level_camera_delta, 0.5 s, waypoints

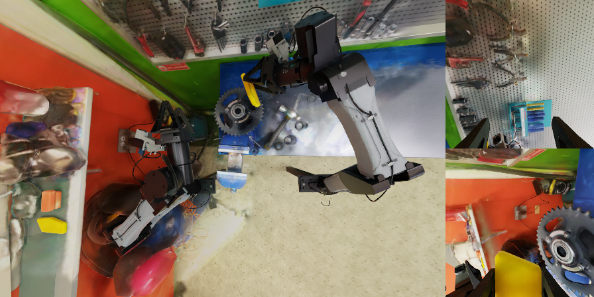R -9 480 219, -87 47 10, 47 88 -7, 46. L -206 374 117, -12 -8 99, 5 -100 -7, 69. Camera 826, -20 98 4, 98 20 0

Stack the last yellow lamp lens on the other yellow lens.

R435450481504478523487 L568532493502508485501
